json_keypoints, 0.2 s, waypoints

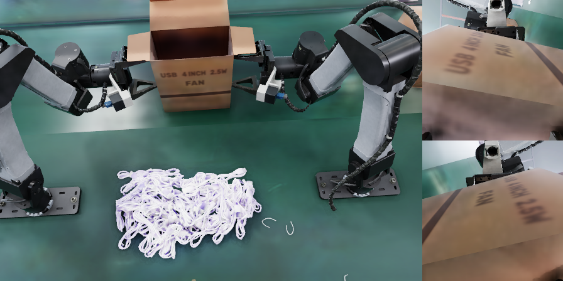R 279 -111 136, -1 100 0, 22 0 97, 88. L 282 104 145, 1 -100 2, -20 -2 -98, 85. Camera -235 -30 809, 43 -1 -90, -6 -100 -2
{"right": {"points": [279.6, -231.2, 135.8, 266.8, -111.1, 83.7, 291.0, -111.3, 188.8]}, "left": {"points": [280.4, 223.8, 143.2, 271.4, 102.9, 93.7, 292.1, 104.8, 196.7]}}

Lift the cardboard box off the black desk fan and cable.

{"right": {"points": [280.2, -252.5, 132.0, 264.4, -132.9, 79.9, 295.4, -132.2, 182.6]}, "left": {"points": [281.3, 245.4, 138.5, 269.4, 124.9, 88.0, 297.5, 125.8, 189.9]}}
